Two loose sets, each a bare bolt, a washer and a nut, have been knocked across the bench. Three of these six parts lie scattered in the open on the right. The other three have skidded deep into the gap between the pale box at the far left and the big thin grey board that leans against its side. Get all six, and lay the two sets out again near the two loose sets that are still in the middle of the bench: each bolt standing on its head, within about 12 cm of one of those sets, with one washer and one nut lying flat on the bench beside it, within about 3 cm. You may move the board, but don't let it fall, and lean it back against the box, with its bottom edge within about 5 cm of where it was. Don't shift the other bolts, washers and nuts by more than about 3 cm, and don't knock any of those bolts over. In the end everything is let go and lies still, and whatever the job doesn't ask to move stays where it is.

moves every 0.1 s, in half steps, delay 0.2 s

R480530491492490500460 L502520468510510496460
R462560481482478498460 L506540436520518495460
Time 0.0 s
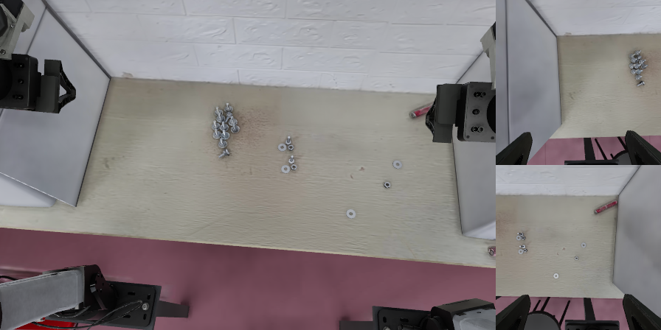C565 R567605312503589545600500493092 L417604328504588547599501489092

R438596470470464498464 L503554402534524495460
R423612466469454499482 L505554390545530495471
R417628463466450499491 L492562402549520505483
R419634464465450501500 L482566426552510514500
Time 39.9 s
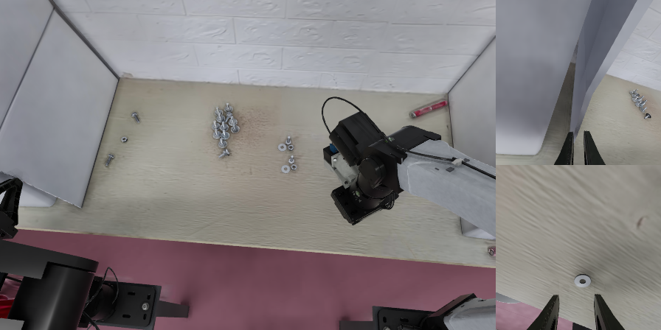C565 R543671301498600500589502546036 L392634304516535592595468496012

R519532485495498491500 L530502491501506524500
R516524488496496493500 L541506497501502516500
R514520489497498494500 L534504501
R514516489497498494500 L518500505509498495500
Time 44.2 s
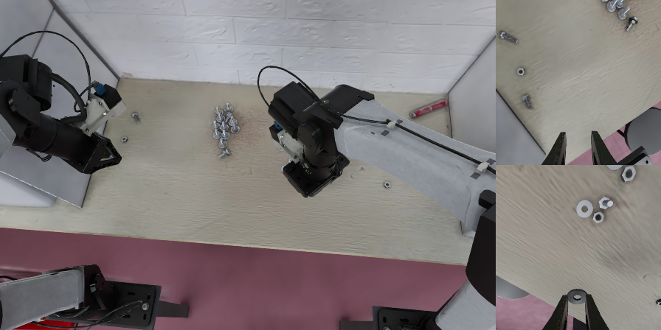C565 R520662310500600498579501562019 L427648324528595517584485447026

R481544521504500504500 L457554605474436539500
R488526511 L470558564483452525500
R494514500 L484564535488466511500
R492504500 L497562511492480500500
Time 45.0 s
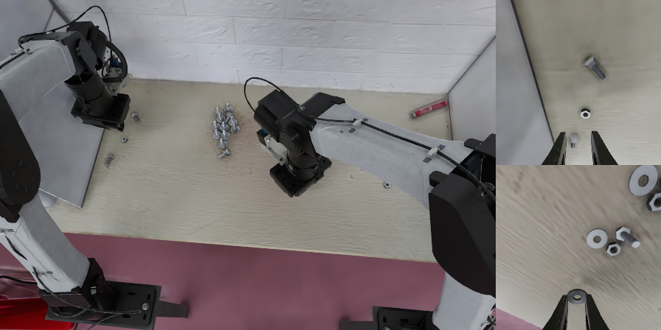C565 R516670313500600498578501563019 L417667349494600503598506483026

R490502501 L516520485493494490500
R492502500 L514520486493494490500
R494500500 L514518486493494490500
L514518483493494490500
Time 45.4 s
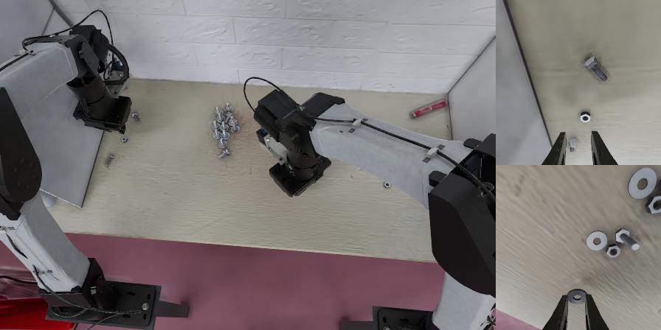C565 R516671314500600499578501563019 L417668348494600502598506483026

L514518483493494490500
L514518483493494490500
L516518485493494490500
L516518485493494490500
L513514488495494491500
L512514489495496491500
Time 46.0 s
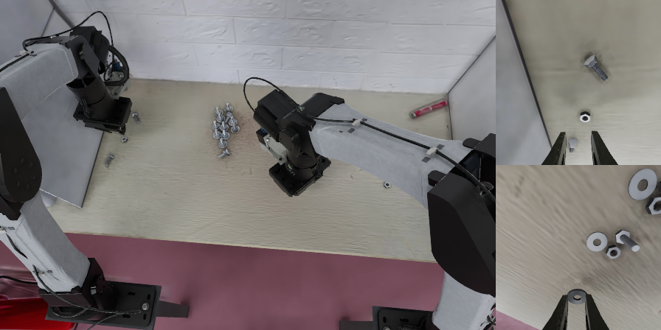C565 R516671314500600499578501563019 L417669348494600501598506483026

L512514489495496491500
L513514490495496491500
L513514490495496491500
L513514490495496491500
L513514490495496491500
L513512490495496491500
L512510489495496491500
L509506492497498494500
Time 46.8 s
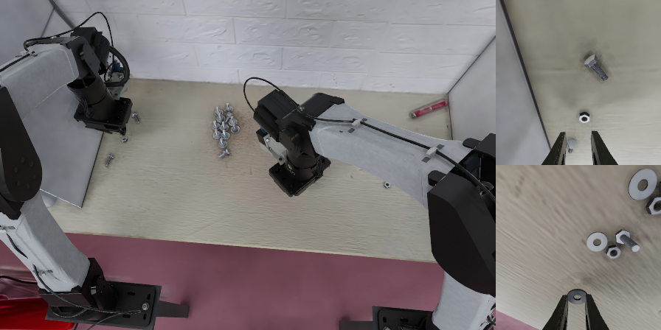C565 R516671314499600499578501563019 L417669348495600501599505484026

L507504493
L506504494
L504502496
L504502496
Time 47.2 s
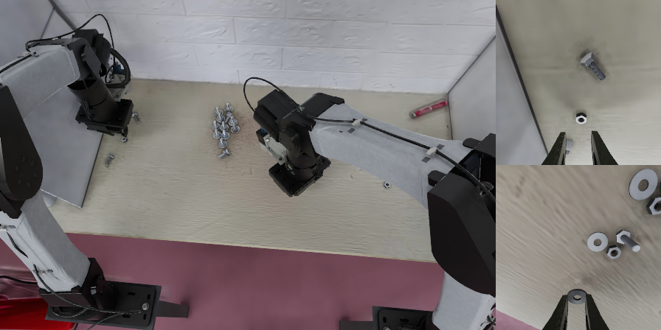C565 R515671314499600499578501563019 L418670347496600500599504485026

L506502494
L506502494
L504502496
L506502497
L506502497
L506502497
L506502497
L506502497
L504502496
L503502497
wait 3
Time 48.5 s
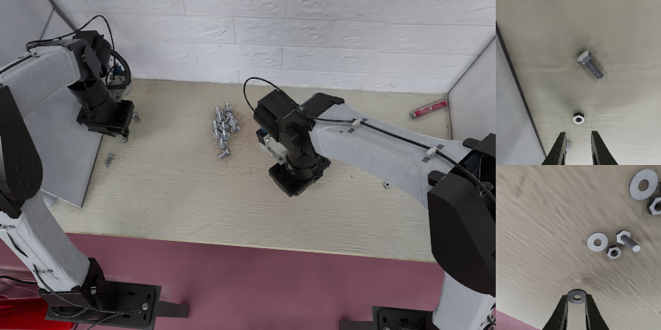C565 R515671314499600499578501563019 L418671346497600499599502485026

R501512501501500499500 L499512499499500499500
R504526502500498497500 L499524499499500496500
R510532499 L497528497
R514536492497498491500 L497528494
R517530489497498491500 L494518497
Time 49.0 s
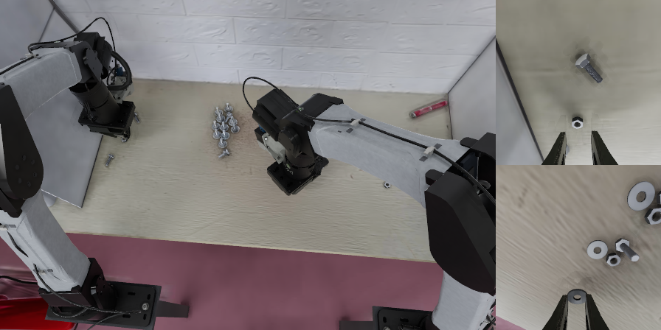C565 R514672315498600500578501563019 L419673347498600499599501485026

R520526486496498493500 L496510498
R520522483496498493500 L494506500
R519518485496498493500 L494504500
R520516483496498493500 L493504498
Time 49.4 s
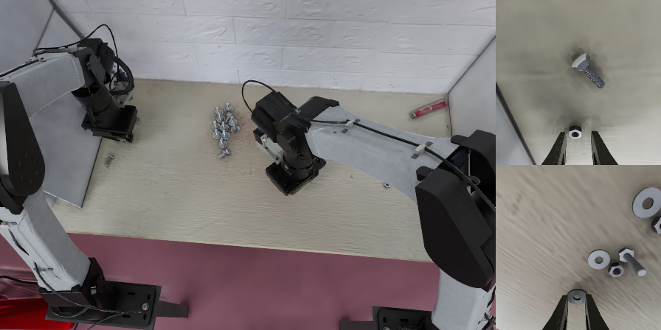C565 R514674316497600501578501563019 L419675346499600499599501485026

R519516485496498493500 L493504498
R519516485496498493500 L494502500
R519514485496498493500 L494502500
R519514485496498493500 L494502500
R519516485496498493500 L494502500
R519514485496498493500 L494502500
R519514485496498493500 L494502500
R519514485496498493500 L494502500
R519514485496498493500 L497502500
R519514485496498493500
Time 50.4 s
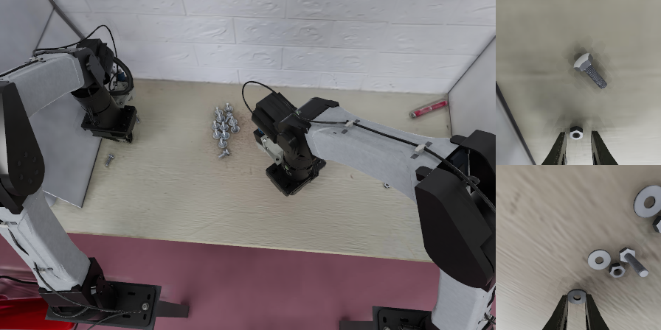C565 R514674316497600501578501563019 L418676346499600499599500486026

R514512489497498494500
R511506495
R507502499
R506502500
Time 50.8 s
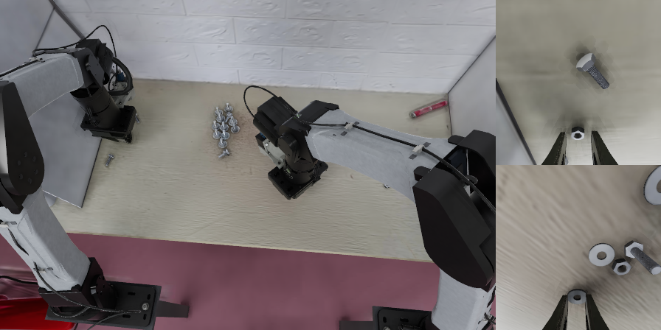C565 R515676314499600499578501563019 L418676346499600498599500486026

R506502500
R506502500
R506502500
R506502500
